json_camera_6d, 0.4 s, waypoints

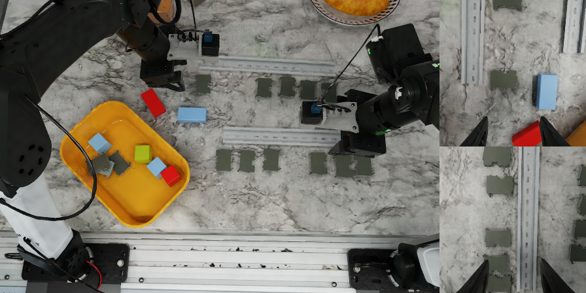R 208 -18 658, -34 26 90, 5 -95 30, 54. L -77 -143 717, 38 30 88, -2 95 -31, 55. Camera 712, -5 -30 -95
{"right": {"position": [0.208, -0.018, 0.658], "rotation": [-0.939, -0.147, -0.311, 0.051, -0.953, 0.299], "gripper": 0.054}, "left": {"position": [-0.077, -0.143, 0.717], "rotation": [0.926, -0.097, -0.364, -0.025, 0.949, -0.315], "gripper": 0.055}}

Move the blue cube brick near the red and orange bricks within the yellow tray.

{"right": {"position": [0.207, -0.017, 0.658], "rotation": [-0.939, -0.148, -0.311, 0.050, -0.952, 0.301], "gripper": 0.054}, "left": {"position": [-0.178, -0.081, 0.675], "rotation": [0.868, -0.488, -0.088, 0.442, 0.843, -0.306], "gripper": 0.042}}
